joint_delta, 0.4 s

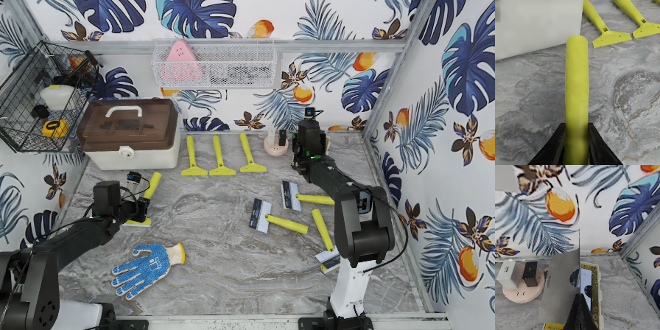R joints 9 108 77 9 24 -2, 559 -285 194, 89 -26 -36, -21 -96 18, 1. L joints -1 80 35 4 11 9, 368 268 78, 72 -19 -66, -26 -97 0, 23. Camera -128 -61 883, 62 -1 -78, -1 -100 0

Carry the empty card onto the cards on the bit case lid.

R494562541473559545499 L591588486575546544477
